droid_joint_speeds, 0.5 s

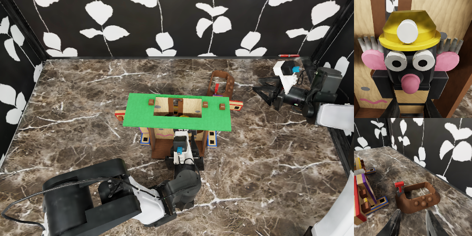R joints -12 117 64 24 -64 -26, 487 -256 133, 57 79 -21, 81 -59 -1, 35. L joints -65 120 43 71 -61 -14, 307 -17 110, 100 -7 -6, -6 -99 14, 31. Camera 1 5 712, 53 1 -85, 0 -100 -1

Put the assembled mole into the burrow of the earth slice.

[0.00, 0.00, 0.00, 0.00, 0.00, 0.00, 0.62, 0.00, 0.01, 0.00, 0.01, 0.00, 0.00, 1.00]
